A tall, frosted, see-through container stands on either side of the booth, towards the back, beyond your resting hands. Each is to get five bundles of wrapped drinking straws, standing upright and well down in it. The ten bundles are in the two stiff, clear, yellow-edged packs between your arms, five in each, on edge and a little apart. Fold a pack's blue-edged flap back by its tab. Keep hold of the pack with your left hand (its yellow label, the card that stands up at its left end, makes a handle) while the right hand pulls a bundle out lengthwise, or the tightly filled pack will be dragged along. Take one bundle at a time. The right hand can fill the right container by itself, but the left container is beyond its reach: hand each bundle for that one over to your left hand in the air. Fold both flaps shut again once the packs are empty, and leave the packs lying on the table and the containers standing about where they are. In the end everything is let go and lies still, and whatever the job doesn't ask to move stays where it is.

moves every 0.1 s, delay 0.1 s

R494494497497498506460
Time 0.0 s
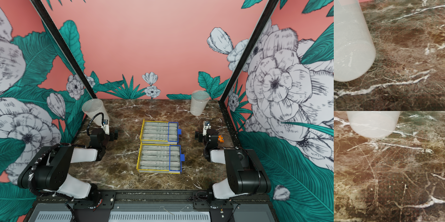C550 R567685361513548587599490491097 L401684365481543588597522510096

R489489495494496512460
R482482492491495518467
R478477493490494523487
R474481490487493525493
R473489485484492526500
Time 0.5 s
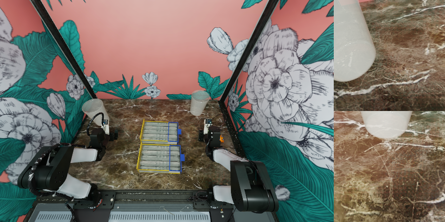C550 R562679359501555584600503496046 L401684365481543588597522510096

R471494482482491527500
R470493483482491527500
R469493485483491527500
R469494486483491527500
R469494488483491528500
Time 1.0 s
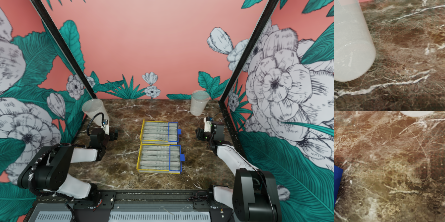C550 R553677354476566571595532502046 L401684365481543588597522510096

R469495489483491528500
R468496490483491528500
R468496491484491528500
R469495492486491526500
R473495494488492523500
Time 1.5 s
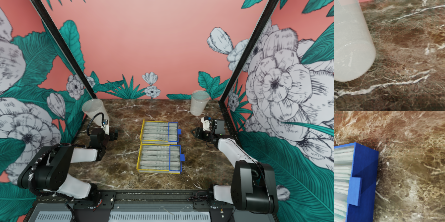C550 R543677352448566554579562500046 L401684365481543588597522510096

R476493495490493520500
R482492497493495515500
R485492498494495514500
R486492498494495513500
R485493498494495514500
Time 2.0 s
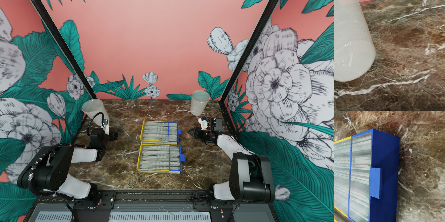C550 R537677350435561546568573498046 L401684365481543588597522510096

R485493498494495514500
R486493498494496514500
R489493499495496511500
R492492500497497508500
R494491501499498506500
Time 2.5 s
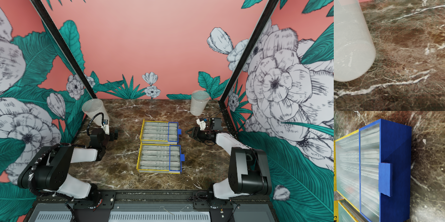C550 R534677350428556540560580495046 L401684365481543588597522510096

R495492500499498505500
R495493500499498504500
R496493500499498504500
R497495500499498503500
R497498499
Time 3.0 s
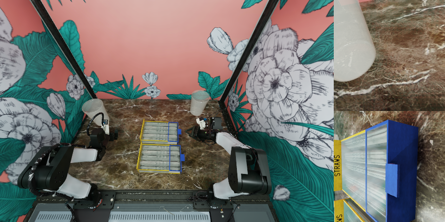C550 R533675350426554540558582496046 L401684365481543588597522510096

R498500498
R499501498
hold
hold
hold
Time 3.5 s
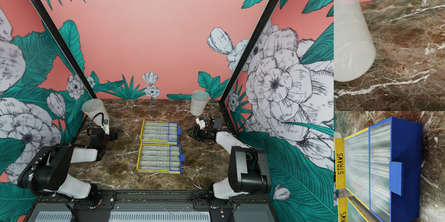C550 R533675350425554538557582495046 L401684365481543588597522510096

hold
R494503506
R486506511502499498500
R478511518502499498500
R473514523503499498500
R477514525504502498500
R481513524505503498500
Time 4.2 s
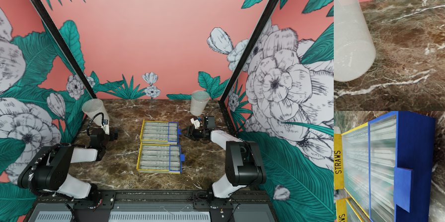C550 R523680353422554533556583496046 L401684365481543588597522510096

R488508521505504497500
R491506519505504497500
R497495515505504495500
R500485512506503493500
R501473509505503487500
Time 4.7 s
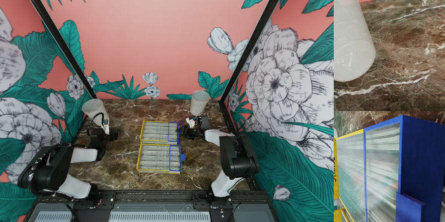C550 R519683356423554534557582496046 L401684365481543588597522510096

R501463505504503482500
R495454504505502476492
R490453502505501472492
R484466499501502469490
R484480497498504467494
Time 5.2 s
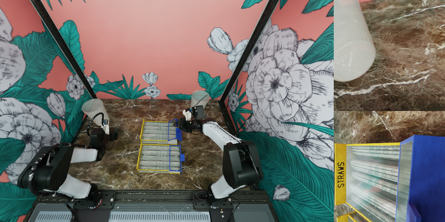C550 R513667359435567535572569501038 L401684365481543588597522510096

R483491496497506466492
R482500498497507465495
R481510499497508465495
R480513499498508465500
R483517500499508466500
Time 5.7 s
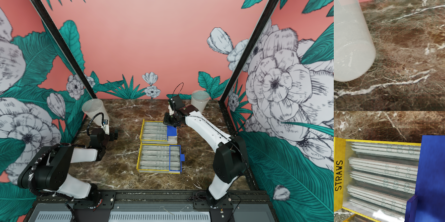C550 R496661359464587534593537503027 L401684365481543588597522510096

R486518501500508468500
R495517501500508473500
R503515501501508477500
R513495495499512485500
R518478489497517492500
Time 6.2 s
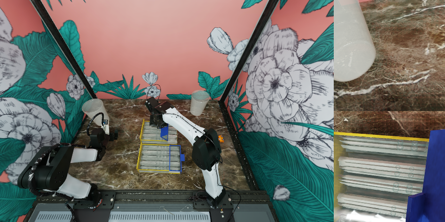C550 R486666358487594531599514501027 L401684365481543588597522510096

R519469488496518496500
R526471489495521500500
R534479489493524501500
R539492487490526501500
R542492489490528503500
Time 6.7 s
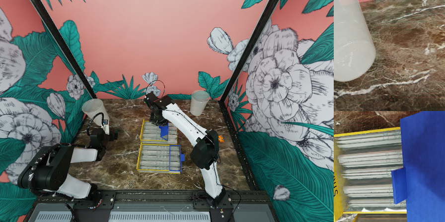C550 R491657355492597525596514477027 L401684365481543588597522510096

R540489489492528505500
R538488487492527506500
R535489487492527506500 L508492500496500499460
R533491488492527506500 L516484500492500498460
R532494487491526506500 L524472499487500496460
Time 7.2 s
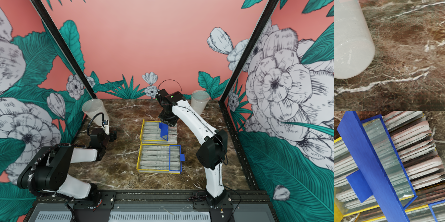C550 R503655353489598516582518446027 L402684364482548586597521509057

R531496487491525505500 L529464499483499495478
R524496488494519503500 L519480494483498497488
R521497490494519504500 L519494486476497497500
R520499490494521505500 L521502480470497498500
R521502490493523506500 L530492482470498497500
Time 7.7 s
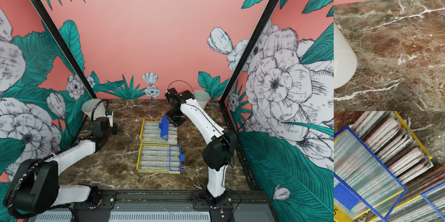C550 R510655351485598510566517427027 L413671367487559580599516504036

R522504490494524505500 L533486484472498496500
R516502493496519504500 L522499480474497498500
R512504493496519504500 L521504477473497499500
R510507493496520505500 L525503477472498499500
R511508493496518504500 L525498482477498499500
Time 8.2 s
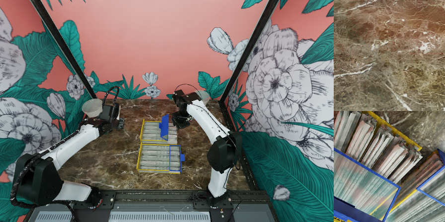C550 R515658348480598504546513412027 L426664365492578562599511499036

R510509493496518504500 L529496482478499498500
R508510494497519504500 L531499479477498498500
R507511493497517504500 L529500481478499499500
R507513493496518504500 L533500481478499499500
R506514495496518504500 L530501480478498499500
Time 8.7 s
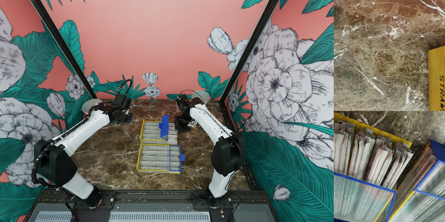C550 R517664345474597501526508404027 L441660364496589545600506496036

R506514495495518503500 L530500481479498499500
R505512495496516502500 L525502481480498500500
R505509496497514502500 L519503480482499501500
R505507495498512501500 L514503481484499501500
R507504496499510501500 L510503481486499502500
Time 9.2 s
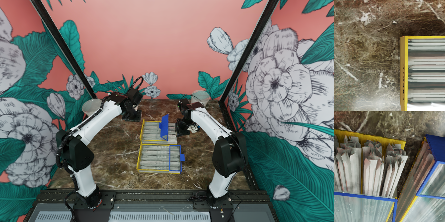C550 R516670343468595499508501400027 L455659363500596527600501495036

R507503496499509500500 L508503483488499502500
R507502496500507500500 L507503485489499502500
R507502495499507499500 L506504486490500502500
R507503494499506499500 L506503487490500502500
R507503494499506499500 L505503487491500502500
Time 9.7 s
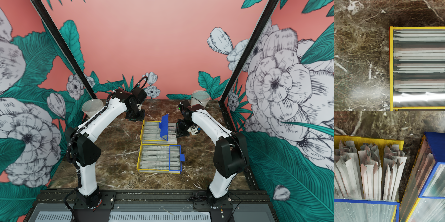C550 R516672343466594500501500400027 L459658361502598520600499495036

R508503494499506499500 L504503488491500502500
R508501495500505498500 L501504488492500503500
R508499495500504498500 L499504489493500503500
R508499495500503498500 L498504489494500503500
R508499495500502498500 L498504489495500503500
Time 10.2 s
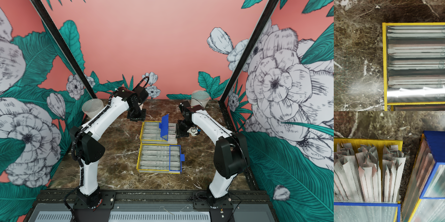C550 R516673343465594500498499400027 L461658360502599517600499495036

R508499495500502498500 L498504490495500503500
R507499496 L498504491495500503500
R505500497 L498503492496500503500
R504502498 L498503495497500502500
R503503498 L498501497
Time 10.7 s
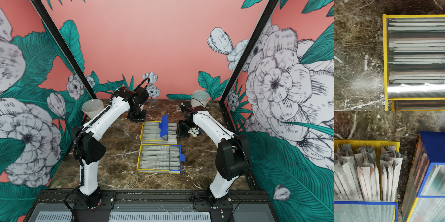C550 R517672342465594501496500400027 L460659358500599513600500495036

R503502499
R502501500
hold
hold
hold
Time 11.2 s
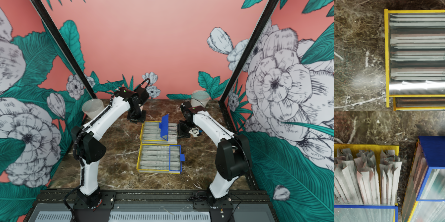C550 R518672342467594501496500400027 L460659358500599512600501495036

hold
R496514500500497496500
R492527500499495492500
R491534500499494491500 L498511495509499500500
R489537501499494491500 L495521488517499500500
R491531502499496493500 L494529482523499499500
R492523504500498496500 L501518491531500495500
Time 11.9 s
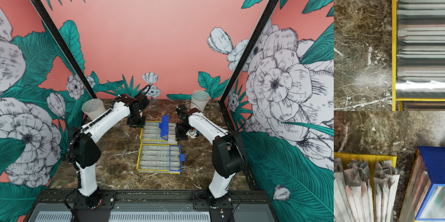C550 R516680341474596498500498400027 L457668351495599512600505495036

R492517504 L507506507532499492500
R492523503 L509507518526498493500
R491528502500500500500 L509508524519498494500
R491532501 L506511521513498496500
R491529502 L504511515510499497500
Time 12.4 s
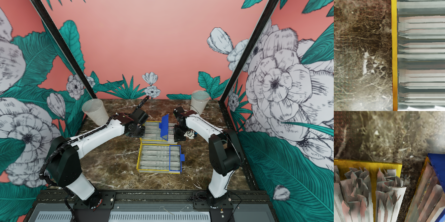C550 R515686341476597499501499400027 L458677350500593536600502495036

R491522504 L502509511507499498500
R491519504 L500510509505499499500
R492518503 L500509508504500500500
R492519501 L498511507503500500500
R493519500 L497512506
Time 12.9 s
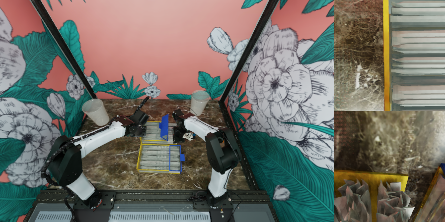C550 R513691343475597500501500400027 L460679352502592540600500495036

R493518500 L497511505
R494516500 L497508504
R495513501 L497506503
R495511501500500500495 L496504503502500501495
R495511501499500500495 L496504502502500501495
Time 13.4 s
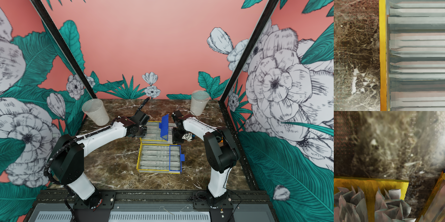C550 R513693342475597500501500400025 L460681353502592540600500495034

R496511500499500500495 L496504502501500501495
R496510499499499500495 L496504502501500501495
R496509499499499500495 L496503502501500501495
R497505500500499500495 L496503501501500501495
R498503501500500500495 L497501501501500501495
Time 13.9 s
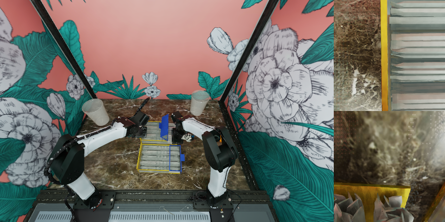C550 R512695342475597499501499400018 L460682353502591541600500495026

R498502500500500500495 L499499501501500500495
R499501500500500500495 L500498501501500500495
R499501500500500500495 L500498500501500500495
R499501500500500500495 L500499500500500500495
R499501500500500500495 L500499500500500500495
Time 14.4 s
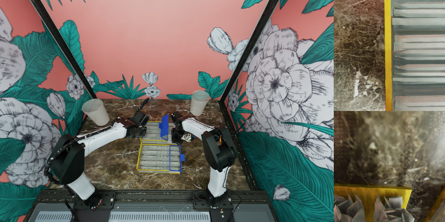C550 R512695342476597499501499400010 L459682354501591541600501495018

R499501500500500500495 L500499499500500500495
R499501500500499500495 L500499499500500500495
R499501500500499500495 L500499499500500500495
R500501500500499500507 L500499499500500500495
L500499499500500500495
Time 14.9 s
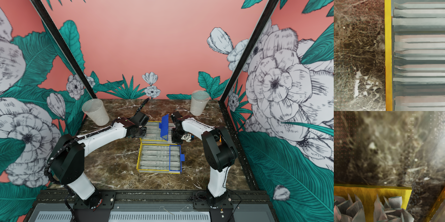C550 R512695342476597499500499400009 L459682354501591541600501495008

L500499499500500500495
L500499499500500500495
hold
hold
R502499500500500498500 L500499499500500500507
R503497500500500497500 L500498499
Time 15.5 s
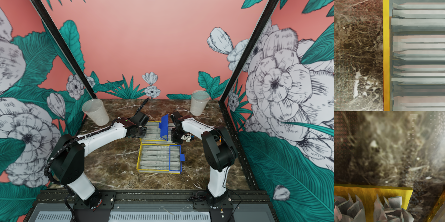C550 R512695343475597500501500400009 L459682354501591542600501495004

R503497499500500497500
R503497499
R502497499
R502497499
R502497499
R502497500
R502497501
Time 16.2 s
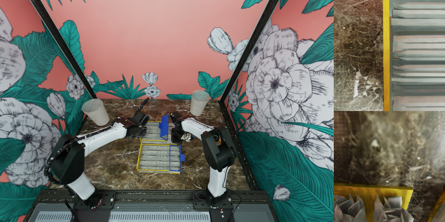C550 R512695343477597500501500400009 L459682354501591542600501496005

R502497500
R502497500
R502497500
R502497500
R502498500
R502498500
R502498500
R502498500
R502498500
R501498500
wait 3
R508497499500502499500
R516495497500504498500
R526494496500506497500
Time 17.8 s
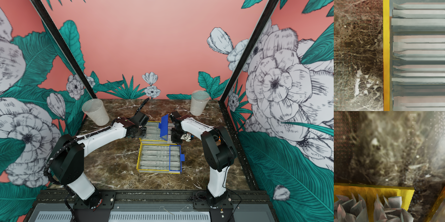C550 R512695343478597500501500400009 L459682353501591541600501496005

R535492494500508496500
R541493494500506496500 L500500502
R544494496501504496500 L498500504
R546495498501502496500 L496500504
R544496495500500497500 L496500504
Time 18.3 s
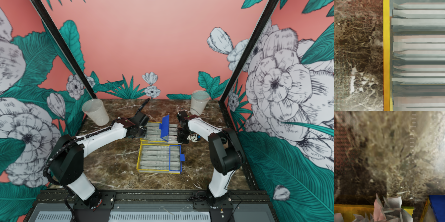C550 R524692342481598501494500400009 L460682352502592540600500494005

R538497495 L498500504
R536498495500498500500 L499500504
R535498496501497500500 L499500504
R534497496501497500500 L500500503
R534497497501497500500 L501500503
